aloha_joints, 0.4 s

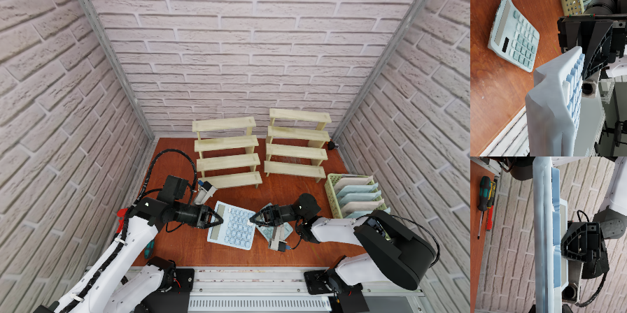R joints 31 89 21 72 -66 -101, 160 -4 190, -20 98 4, -24 -9 97, 15. L joints -19 56 48 -54 55 -14, 150 110 209, -2 -86 -51, -31 -48 82, 16. Camera -48 60 799, 63 0 -78, 0 -100 1
[-0.324, 0.980, 0.830, -0.943, 0.968, -0.244, 0.18, 0.544, 1.551, 0.372, 1.254, -1.148, -1.768, 0.16]

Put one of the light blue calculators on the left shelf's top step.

[-0.325, 0.986, 0.829, -0.945, 0.956, -0.243, 0.00, 0.543, 1.567, 0.375, 1.265, -1.131, -1.771, 0.00]
